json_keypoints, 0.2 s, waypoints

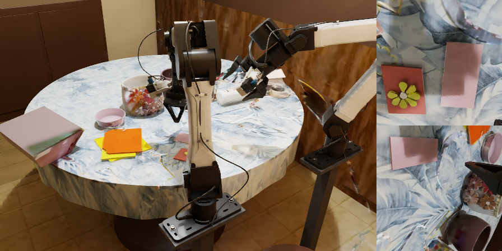R 249 -40 201, 53 45 -72, 55 46 70, 92. L 320 116 125, -1 1 -100, 64 -77 -1, 92. Camera -490 607 638, 73 -46 -51, -54 -84 0
{"right": {"points": [185.1, -94.4, 286.9, 218.8, -66.4, 162.0, 279.8, -14.5, 240.1]}, "left": {"points": [320.7, 115.6, 245.2, 355.8, 73.5, 124.7, 284.3, 159.4, 125.7]}}

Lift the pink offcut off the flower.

{"done": true}
